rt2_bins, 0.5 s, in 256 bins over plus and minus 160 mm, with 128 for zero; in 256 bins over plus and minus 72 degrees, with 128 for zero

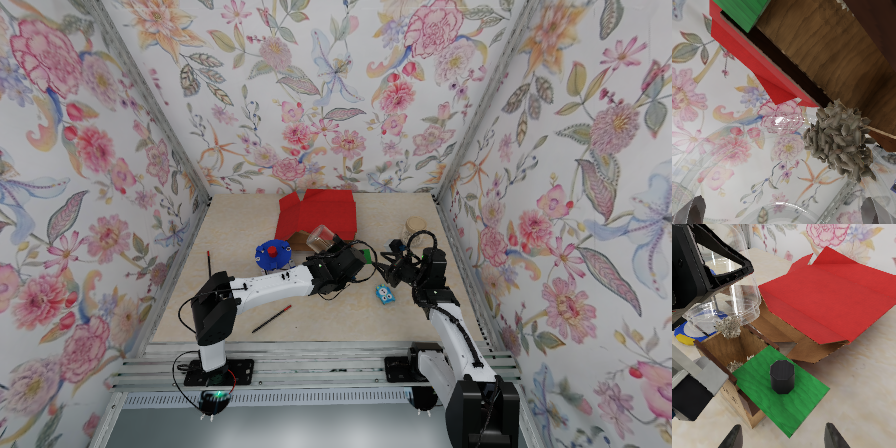R 284 -198 188, 65 69 -33, 73 -69 -1, 45. L 343 -28 190, 92 14 -37, -36 71 -61, 86. Camera -121 -50 881, 63 -1 -78, -2 -100 0

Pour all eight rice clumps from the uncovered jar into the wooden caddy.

0 128 128 128 128 128 128 132 128 127 126 130 129 127 54
